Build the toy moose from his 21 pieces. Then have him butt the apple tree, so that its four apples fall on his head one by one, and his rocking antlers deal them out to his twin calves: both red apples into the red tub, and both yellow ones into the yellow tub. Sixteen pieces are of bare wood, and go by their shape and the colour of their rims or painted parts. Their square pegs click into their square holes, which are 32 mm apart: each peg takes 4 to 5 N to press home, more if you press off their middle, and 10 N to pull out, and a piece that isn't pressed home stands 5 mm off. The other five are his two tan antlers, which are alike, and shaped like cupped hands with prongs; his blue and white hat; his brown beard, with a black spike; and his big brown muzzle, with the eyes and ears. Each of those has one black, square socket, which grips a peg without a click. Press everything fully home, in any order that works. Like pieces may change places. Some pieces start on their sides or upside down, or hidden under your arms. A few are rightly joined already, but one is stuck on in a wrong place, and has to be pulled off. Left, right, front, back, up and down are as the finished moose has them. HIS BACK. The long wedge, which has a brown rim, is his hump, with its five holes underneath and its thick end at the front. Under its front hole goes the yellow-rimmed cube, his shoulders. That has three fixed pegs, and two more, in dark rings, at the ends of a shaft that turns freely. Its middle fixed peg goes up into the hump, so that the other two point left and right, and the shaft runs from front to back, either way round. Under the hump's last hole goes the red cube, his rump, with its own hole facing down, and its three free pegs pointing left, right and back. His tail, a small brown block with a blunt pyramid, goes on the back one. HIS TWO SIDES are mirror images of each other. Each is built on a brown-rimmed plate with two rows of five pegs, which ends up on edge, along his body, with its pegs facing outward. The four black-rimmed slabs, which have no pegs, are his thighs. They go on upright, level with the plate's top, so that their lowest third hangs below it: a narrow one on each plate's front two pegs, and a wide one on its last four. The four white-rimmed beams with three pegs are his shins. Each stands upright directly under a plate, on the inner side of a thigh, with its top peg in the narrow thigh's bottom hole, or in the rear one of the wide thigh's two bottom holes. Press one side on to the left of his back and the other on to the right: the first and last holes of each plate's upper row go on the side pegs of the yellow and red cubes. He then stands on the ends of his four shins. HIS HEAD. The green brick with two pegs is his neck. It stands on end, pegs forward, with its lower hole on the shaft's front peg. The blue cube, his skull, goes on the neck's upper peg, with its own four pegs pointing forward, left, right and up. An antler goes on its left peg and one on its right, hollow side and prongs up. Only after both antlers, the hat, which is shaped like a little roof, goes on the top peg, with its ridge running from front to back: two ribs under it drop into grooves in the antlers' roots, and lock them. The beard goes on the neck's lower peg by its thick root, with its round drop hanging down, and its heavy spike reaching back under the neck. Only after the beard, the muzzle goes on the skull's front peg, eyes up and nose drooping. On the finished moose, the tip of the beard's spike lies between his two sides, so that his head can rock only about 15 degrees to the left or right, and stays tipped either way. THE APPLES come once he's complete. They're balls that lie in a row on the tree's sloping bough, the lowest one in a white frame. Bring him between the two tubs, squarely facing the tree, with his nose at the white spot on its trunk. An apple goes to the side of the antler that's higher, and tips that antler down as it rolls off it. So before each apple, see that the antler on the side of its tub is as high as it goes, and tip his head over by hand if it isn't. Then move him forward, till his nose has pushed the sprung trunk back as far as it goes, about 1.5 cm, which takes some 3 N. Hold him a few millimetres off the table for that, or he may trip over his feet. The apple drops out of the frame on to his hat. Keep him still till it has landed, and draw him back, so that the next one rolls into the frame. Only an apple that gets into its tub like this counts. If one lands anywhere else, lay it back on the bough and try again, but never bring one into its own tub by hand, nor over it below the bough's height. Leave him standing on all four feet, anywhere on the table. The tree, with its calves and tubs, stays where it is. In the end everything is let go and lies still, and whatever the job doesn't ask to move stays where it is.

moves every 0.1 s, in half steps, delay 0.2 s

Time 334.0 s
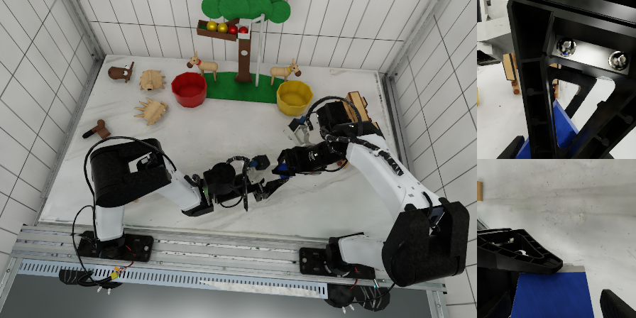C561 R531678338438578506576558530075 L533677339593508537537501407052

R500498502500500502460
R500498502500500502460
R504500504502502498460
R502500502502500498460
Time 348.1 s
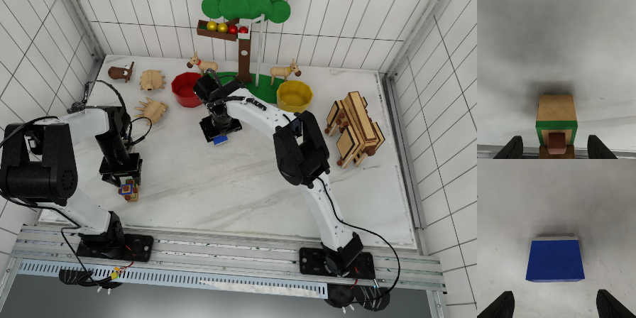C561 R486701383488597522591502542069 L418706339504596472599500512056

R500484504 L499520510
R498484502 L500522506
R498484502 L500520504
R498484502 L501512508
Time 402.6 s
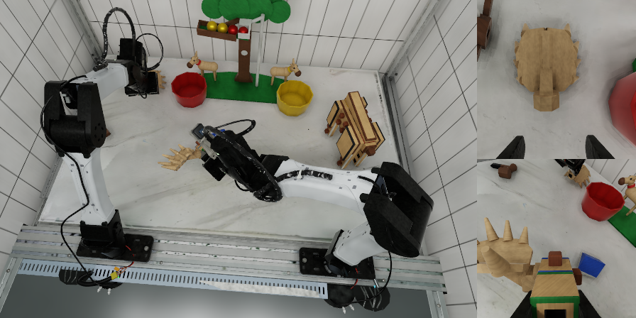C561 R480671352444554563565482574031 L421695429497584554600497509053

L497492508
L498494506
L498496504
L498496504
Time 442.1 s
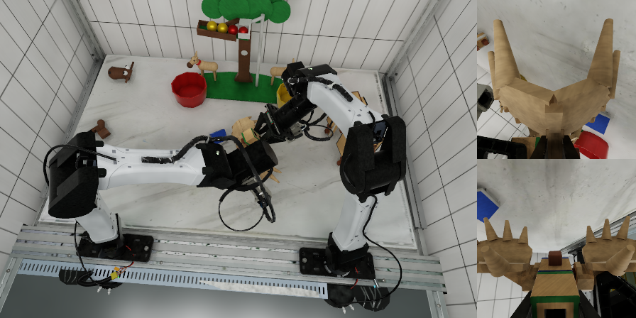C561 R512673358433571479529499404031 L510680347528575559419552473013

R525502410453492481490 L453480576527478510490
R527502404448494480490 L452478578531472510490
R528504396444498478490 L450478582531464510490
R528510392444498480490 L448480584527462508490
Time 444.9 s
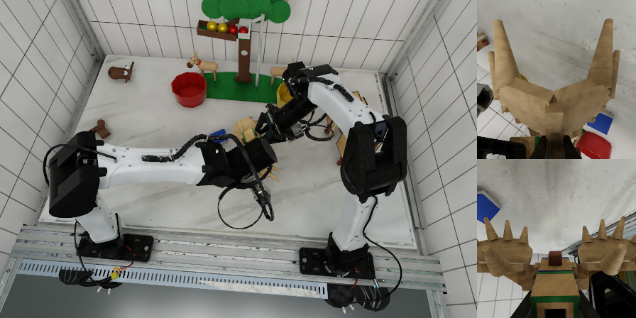C561 R513673359433571480528500404031 L511680348529575559419552473013

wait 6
L500500500500502500523
L500500500500502500523
L500500500500502500518
R496496500 L504500494
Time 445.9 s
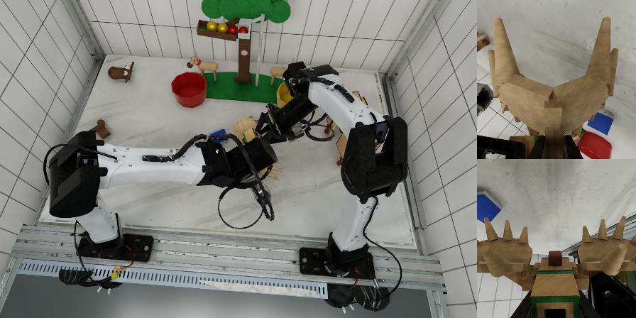C561 R514673359434573481530502405031 L510680349528575560419552472034

R494496500494502502490 L505500492
R494496500494504502490 L505498492
R494494500494504502490 L505500492
R494496500494504502490 L505500492
R503488508508498501490 L505500492
R513482513522492500490 L505500492
R528470526544484497490 L496482478
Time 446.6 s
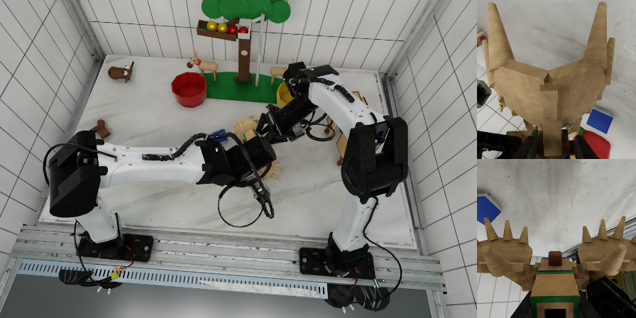C561 R514673359435573481530502405031 L510680349528575560419552472034

R543458537564476493490 L485466463
R558450550579472486490 L469456454494496502500
R571448561589470479490 L456452445488490503500
R577450565592468473490 L456474473478470496506
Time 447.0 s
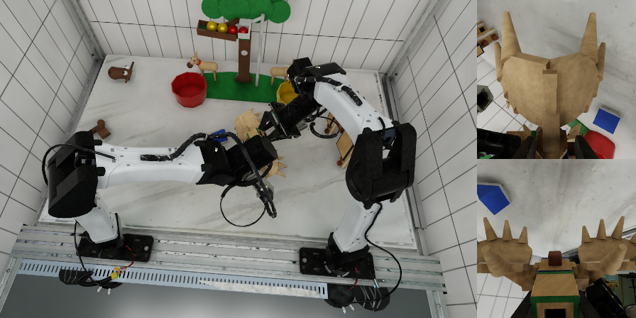C561 R518668360437577491541524412031 L512676347531573561421556474035

R569450559590462469490 L470486506473452482506
R568450555588462464490 L478502530466434472509
R568448555585462458490 L481522542460422469506
R576446555585466452490 L483538543455416467508
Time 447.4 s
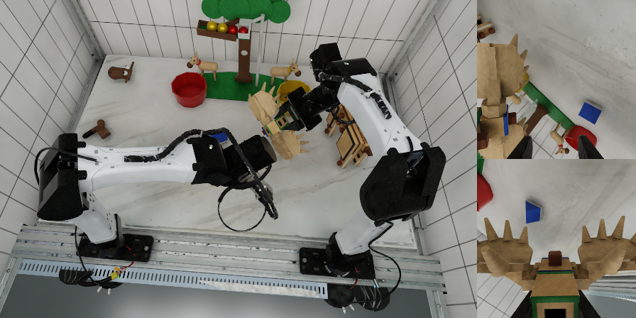C561 R531659367447583518559551437031 L508671346526577558431557455043

R578442556584468448490 L483540539453414465505
R582442552582470444490 L483536535455412463508
R584438554582472440490 L482534533457410461506
R586434552579474434490 L482534531457408463508
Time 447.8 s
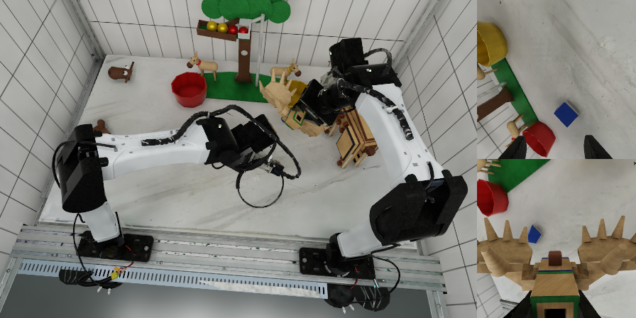C561 R543652370462582542580552469031 L506676356515584552467554422053

R588428550579478428490 L480536532457408465505
R584424546571482431490 L478536532459406467508
R579422542565486433490 L474536530462406469505
R563430539554492446490 L472538526464404473508
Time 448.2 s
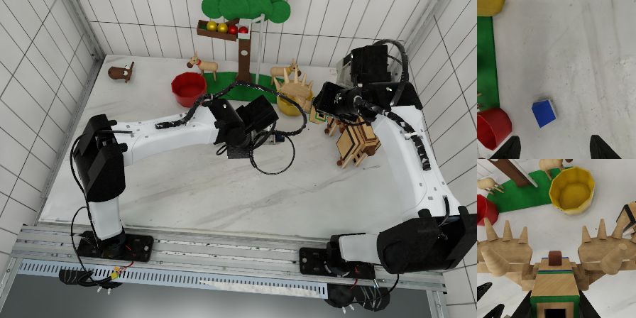C561 R558645371483573566597526497031 L503680366508591542522539411064

R547440537545496457490 L472536526464404473505
R527452536532498474490 L470536524464402475505
R515460535525500486490 L468536524464400477500
R506466534520502495490 L466536523466400478500
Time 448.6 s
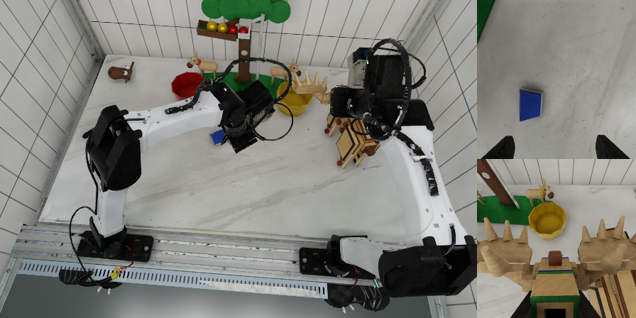C561 R564641372493566575600506504031 L500684372504594533561523424071

R504468532518502499490 L465536521466400480500
R502470530518502501490 L461538517467400484500
R500470530518502503490 L461536517467400484500
R500470530516502503490 L459536515467398486500
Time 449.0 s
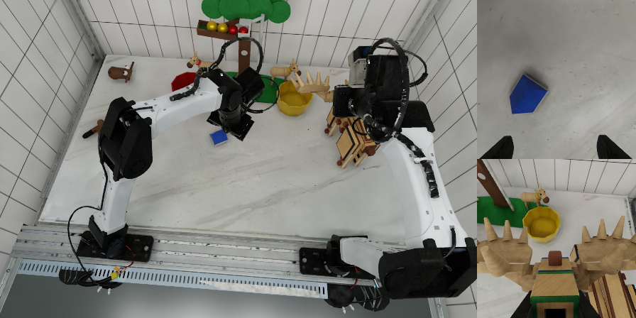C561 R565640372495565576600502505031 L494688380502598522592507462072

R500470528516504505490 L457534511467398488500
R500470528516504505490 L460532507469404492500
R500470528516504505490 L462530503469412494500
R500470528516504505490 L471526494474430496500
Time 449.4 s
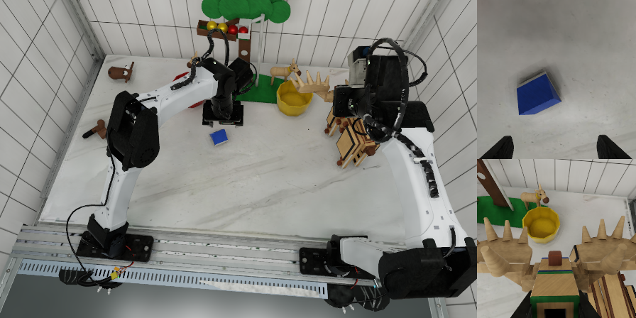C561 R565640372495564576600501505031 L488693387501599511599498510072

R500470528516504505490 L477522490476446498500
R500470528516504505490 L485516481482466501500
R500472526516504503490 L493512480484480501500
R500476522512502503490 L494510478488490503500
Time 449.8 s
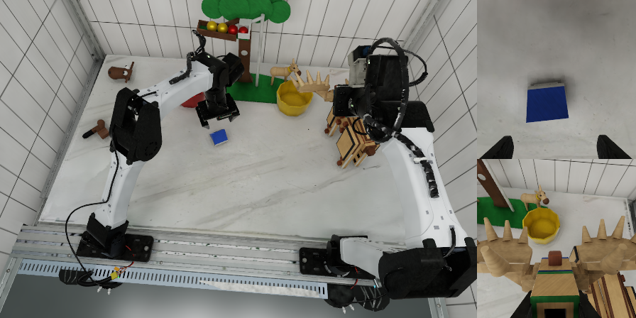C561 R565639373495563577600501505031 L484695390502600505592496540072

R499484518508502503490 L495510480488494503500
R499488514506502504490 L493510480490496503500
R499490512 L493510480490498503500
R499490512 L493510482490498503500
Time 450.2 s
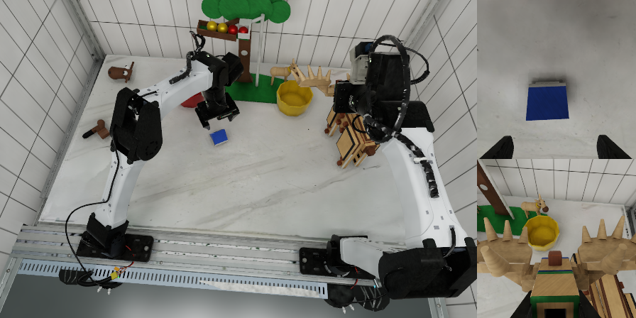C561 R566637375496560580600502504031 L484695389503600504590496543072

R499492512 L493510482490500505500
R499492510 L493510482490500505500
R499492510 L493510482490500505500
R499492510 L493510482490500505500
R499492510 L493510482490500505500
R499492510 L493508484490500503500
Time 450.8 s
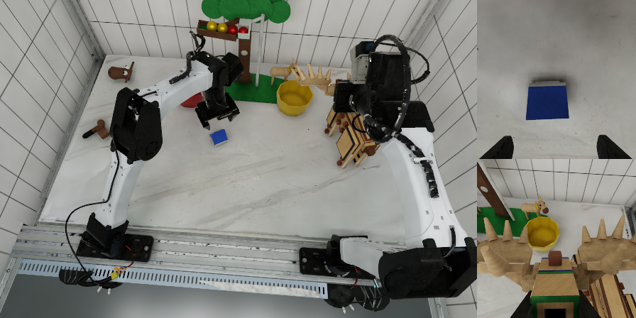C561 R566637375496560580600502504031 L484695389502600504590496544072

R499494510 L495506488494498502500
R499496508 L499502492
R498496506
R498496504
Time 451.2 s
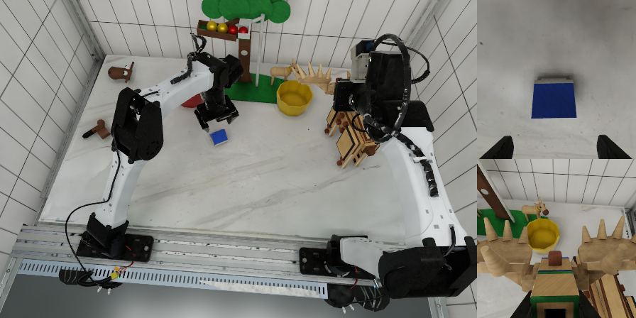C561 R565637376496559581600503504031 L484696388501600501590499544072

R498496502
R498496502
hold
R500496502
R500496502
R500496502
R498496502
R498496502
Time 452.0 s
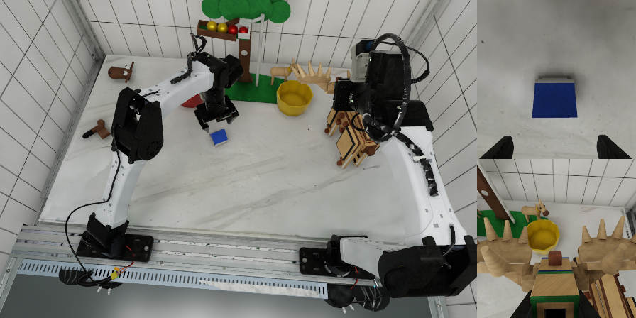C561 R565637376496559581600503503031 L483696387501600500589499545072

R498496502
R500496502
R500496502
R500496502 L498522500
R500494500 L498544500
R498496500 L498542500
R498496500 L504540504502502498500
R500496500 L509536511
R500496500 L507532510
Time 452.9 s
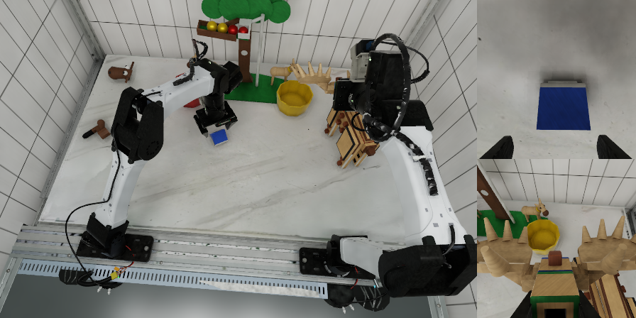C561 R565637376496559581600503503031 L482702386499600498589501545072

R500496500 L507534508
R498496500 L507534508
R500496500 L504532506
R500496500 L504532506
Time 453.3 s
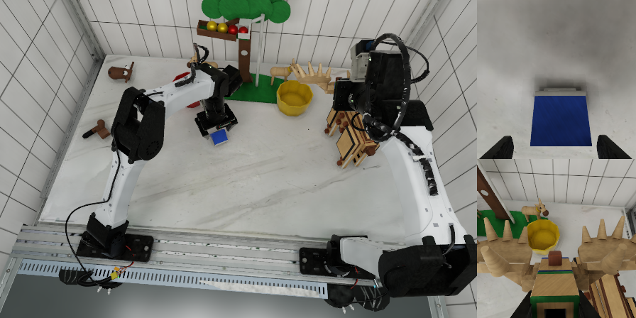C561 R565637376496559581600503503031 L483706386500600500589500545072

R500496500 L504530504
R498496500 L504530504
R498496500 L502526504
R500496500 L502522504
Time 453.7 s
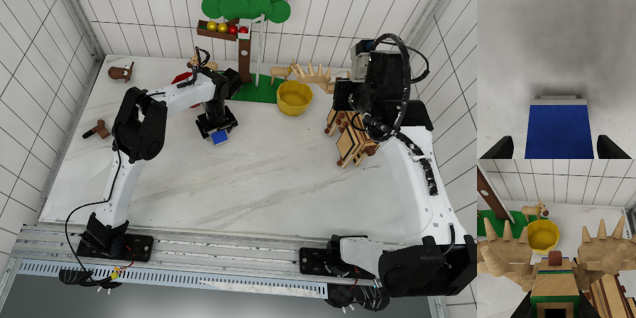C561 R565637376496559581600503503031 L483708387500600500589500545072

R500496500 L502516504
R500496500 L502514502
R500496500 L500514500
R500496500 L500510500
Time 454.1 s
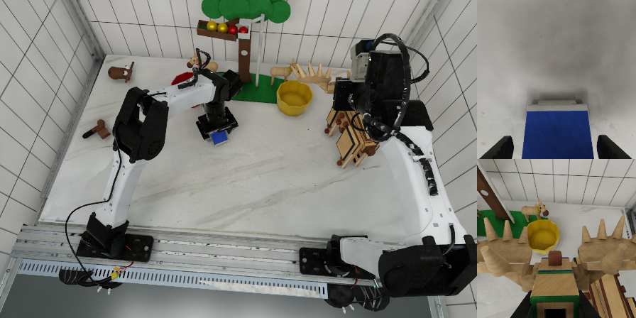C561 R565637376496559581600503503031 L483709387501600500589499545072

R500496500 L502504502
R500496500 L502504502
R500496500 L502504502
R500496500 L502504502
R500496500 L502504502
L502504502
L502504504
L502504504
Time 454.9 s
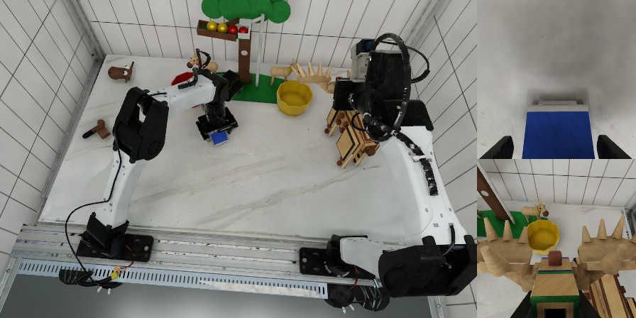C561 R565637376496559581600503503031 L483710387501600500589499545072

L502502502
L502502504
L502500504
L502500504
L502500504
L502500504
L502500504
L502500504
L502500504
L502500504
L502500504
L502500504
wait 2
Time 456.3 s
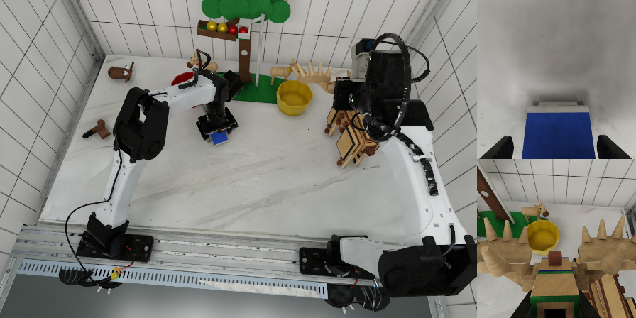C561 R566637376496559581600503503031 L483710387500600500590500545072

hold
hold
hold
L500500500500498500460
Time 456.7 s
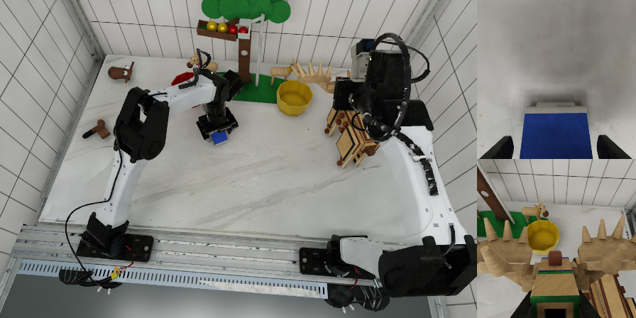C561 R566637376496559581600503503031 L483710387501600500590499544072

L500500500500498500460
L500500500500498500460
L500500500500498500460
L500500500500498500460
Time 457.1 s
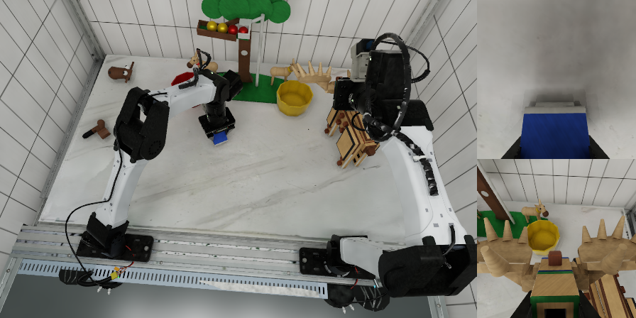C561 R566637376496559581600503503031 L483710387501600500590499544047

L500500500500500500460
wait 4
R486514497494486494490 L500476500
R472530496487474491490 L500450500
R461542491483466487490 L504426498502510496490
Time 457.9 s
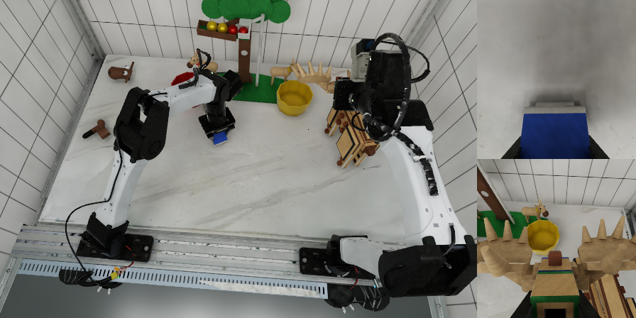C561 R565636376495559581600502504031 L483709387501600500590500544047

R455554487477460488490 L507416491503522490490
R451560484475458488490 L512420477507546483490
R448562480473456488490 L522414472514566475490
R446562476475454488490 L528410470524582466490
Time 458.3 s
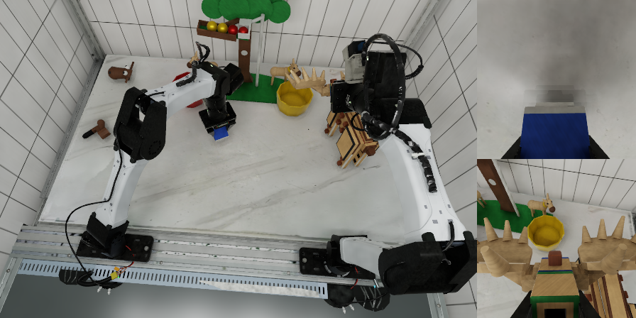C561 R562640376489563577599497517031 L485703387503600499593498537047

R444560472475452490490 L534414471529590462490
R444560468475450490490 L538422471533594461490
R443562466473448492490 L544424473539596461490
R443562462473448492490 L544426471545598461490
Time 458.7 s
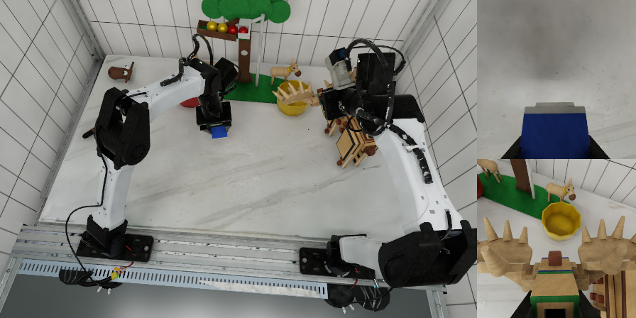C561 R556646374479569569593494535031 L486693381517599502599483499047

R443560458475446494490 L544424467549598460490
R440556454476446496490 L542422465553598462490
R440554450476446498490 L542420465557596462490
R442554448476446500490 L539422463561596461490
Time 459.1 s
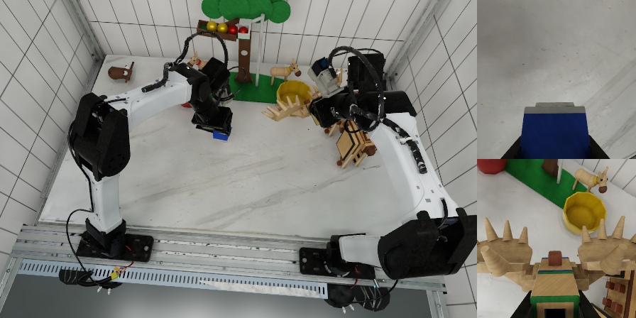C561 R550651371469575558583493555031 L490685374533594505585473454047

R444552446476446502490 L537424459565594461490
R444548442476446504490 L535426455569592463490
R443548438476444504490 L533426453571592463490
R443546436476444506490 L533424453575590462490
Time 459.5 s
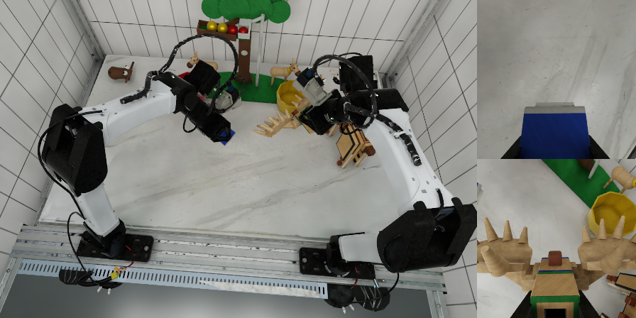C561 R543657367458580543567496574031 L492678365550586508548480415047

R443542434477444508490 L529426452577588462490
R445538430477446510490 L526430448581586462490
R445534428477446512490 L524430444583584462490
R446530426477446516490 L522432442585582462490
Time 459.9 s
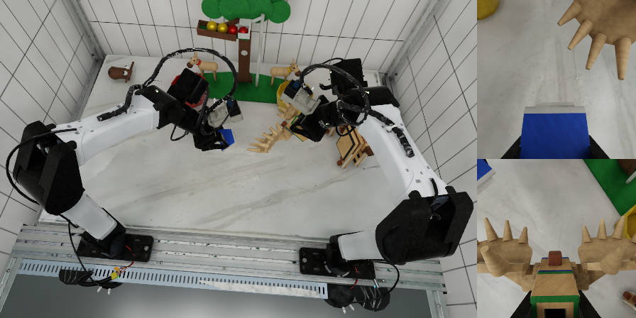C561 R536661362449581529549500587031 L492672357564576510509505401047

R448530424475446516490 L518432441587580462490
R448526422475446520490 L516434439589578461490
R448520420476446522490 L513438437592576463490
R450514417476448524490 L509440433594572463490
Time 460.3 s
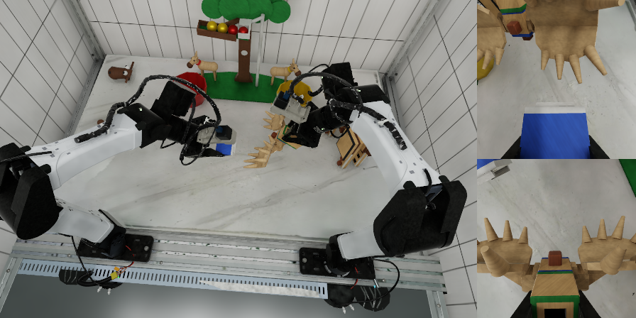C561 R531664357442580515531504595031 L492668349574566509480534408047

R452512417476450524490 L507444431595570461490
R454506419476452526490 L503450436590564463490
R456502421476456528490 L504452440586558464490
R458498423476460528490 L504456452570548469490
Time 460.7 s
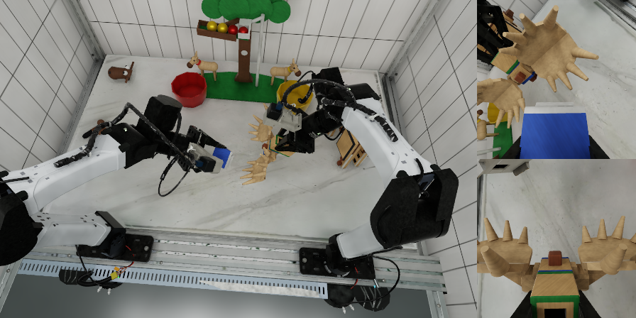C561 R525666351435576500509508599031 L490665339584554507461568438047

R460496423476460528490 L505460458558540474490
R456492423474462530490 L508464471541528479490
R452488423472464530490 L507472479527518482490
R449482434474474526490 L507476483519514485490
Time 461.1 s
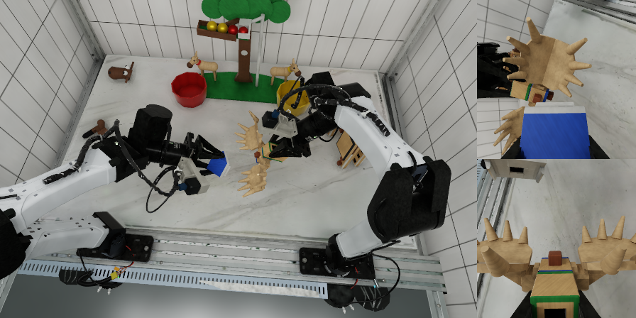C561 R520666346430570487490508599031 L490663335589546504458584465047

R450476444475482520490 L505478484513510487490
R455474455475490514490 L505478484511510487490
R459476463475494512490 L505478484509508487490
R472486468475498508490 L505478484509508487490
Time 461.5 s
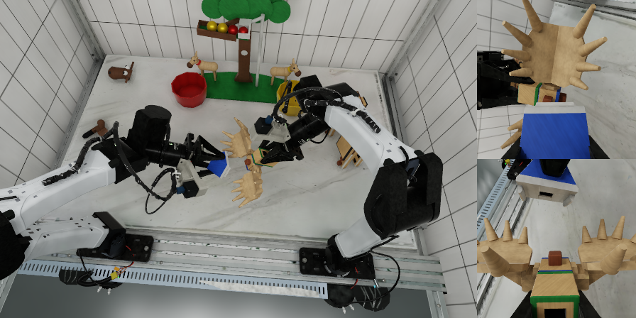C561 R513663342427565479477507597031 L490663334589544504459586469047

R482494467472500506490 L505478486509508487490
R490500469472500506490 L503480486509508487490
R494500468472498506490 L503480486509508487490
R494500466474498506490 L503480486509508487490
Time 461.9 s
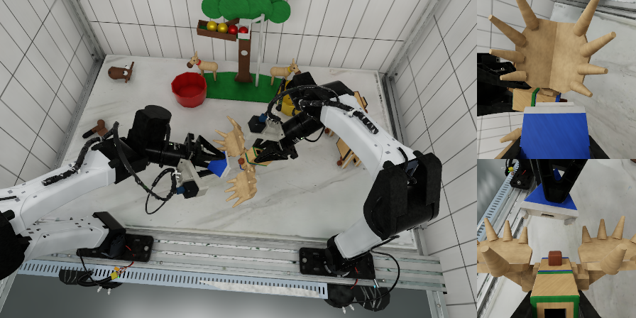C561 R511662342427564478478508597031 L490663334590544503459586470047

R494500466474498506490 L503480486509508487490
R494500468474498506490 L503480486509508489490
R494500466474498506490 L503480486507506489490
R494500466474498506490 L503480486507506489490
R494500466474498506490 L503480486507506489490
R494500466474496506490 L503480486507506489490
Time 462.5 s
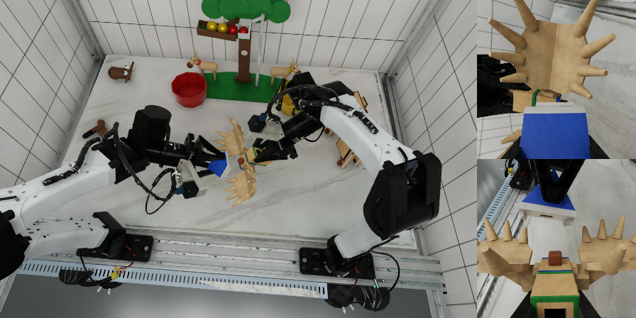C561 R511662342426564478478508597031 L490663334590544503459586471047

R496500466474496506490 L503480486507506489490
R496502468476496506490 L503480486507506489490
R496500470478498504490 L503482488505506490490
R498500470480498503490 L502490494503504492490
R498500470480498503490 L502496498
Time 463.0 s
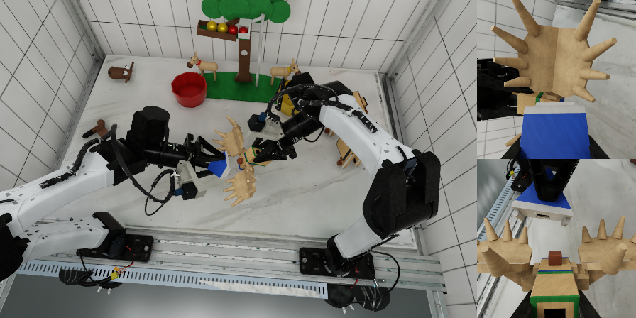C561 R510662342426563477478509597031 L491660333591541503461588474047

R498502470480498503490
R498500470480498503490
R498500470480498503490
R498502470480498503490
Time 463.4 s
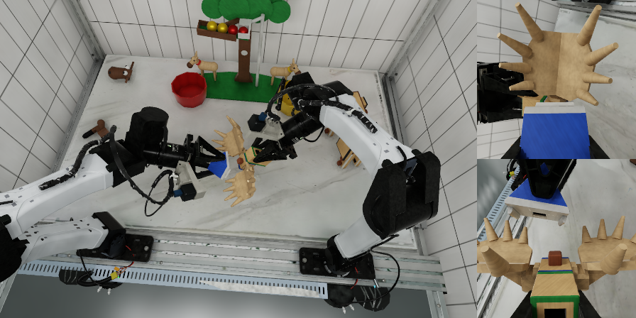C561 R510662342426563477478509597031 L491660333592540502462589475047

R498502470480498503490
R498502470480498503490
R498502470480498503490
R498502470480498503490
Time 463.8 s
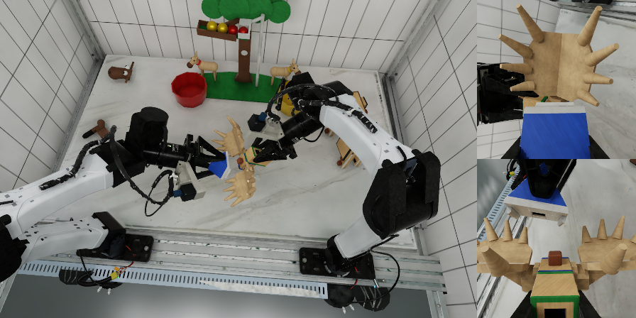C561 R510662342426563477478509597031 L491660332592539502463589475047

R498502472480498501490
R500504478484498499490
R501506486488498499490
R501506492492498499490
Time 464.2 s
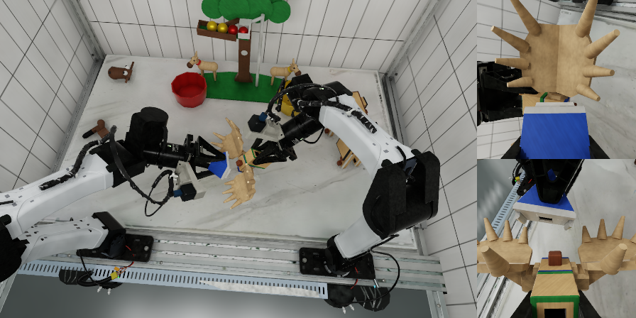C561 R510661339425560473477514596031 L491660332592539502463589474047

R502506494
R502504494
R502502496
R502502496
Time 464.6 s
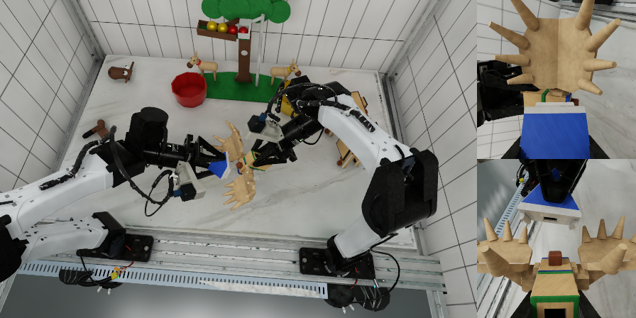C561 R510662339425560472477516596031 L491660332592539502463589474047

R502502496
R500502496
R500502498
R500502498
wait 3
R492496497490508497490
R484492497484516495490
R482488497481518493490
R482486501490512497490
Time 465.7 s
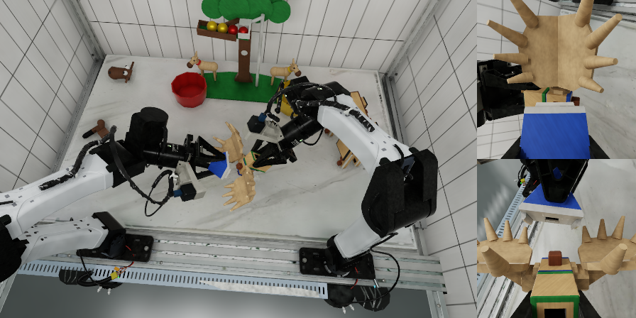C561 R508662337426560470480523595031 L491660332592539502463589474047

R484484505498506500490
R482482507
R485482509506500504490
R485480511508500503490
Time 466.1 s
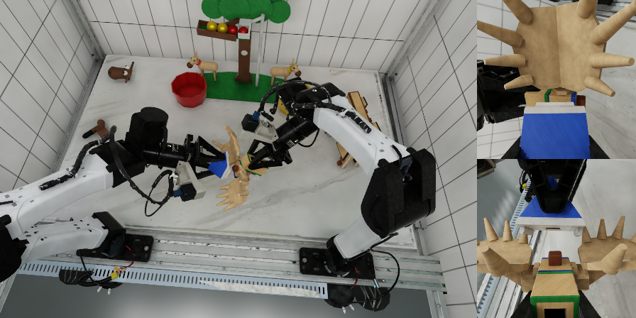C561 R506662336426559469482528594031 L491660332592539502463589474047

R485480511510498503490
R487484511508498503490
R489488513508500503490
R493492513506502502490
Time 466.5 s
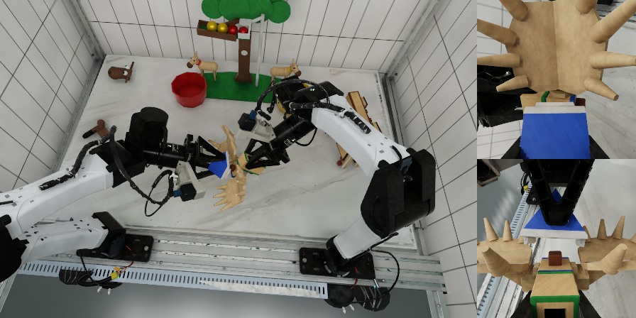C561 R505660336426559469481526595031 L491660332592539502463589474047

R495492512
R495492510
R497492510
R497492510
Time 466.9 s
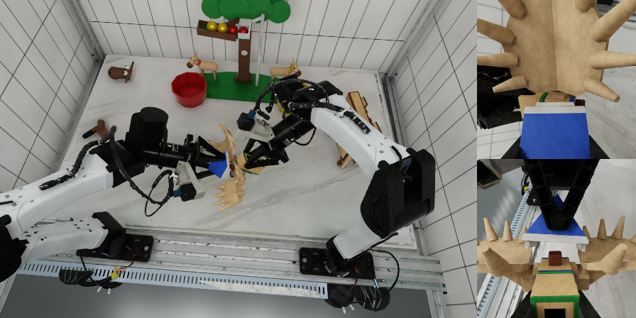C561 R505660336426559468481526595031 L491660332592539502463589474047

R497492512
R497492512506502502490
R495492512506502502490
R495492512506502502490
R497492512506502502490
R497492512506502502490
R497492512506500502490
R497492512506500502490
R495492512506502502490
R497494510506502504490
R497494510506502504490
R497494510506500502490
